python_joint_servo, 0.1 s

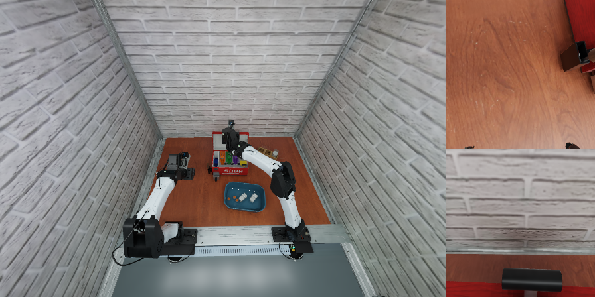R joints 40 126 114 -14 38 15, 539 8 251, 94 -2 -35, -2 -100 1, 59. L joints -2 69 50 -36 9 5, 314 262 150, 56 -18 -81, -19 -98 8, 56. Camera -124 69 906, 63 -1 -77, -2 -100 0
right.servo_j([0.696, 2.191, 1.983, -0.237, 0.667, 0.266])
right.gripper.move(0.059)
left.servo_j([-0.037, 1.204, 0.879, -0.630, 0.153, 0.084])
left.gripper.move(0.056)

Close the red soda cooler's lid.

right.servo_j([0.668, 2.253, 2.080, -0.213, 0.668, 0.240])
right.gripper.move(0.060)
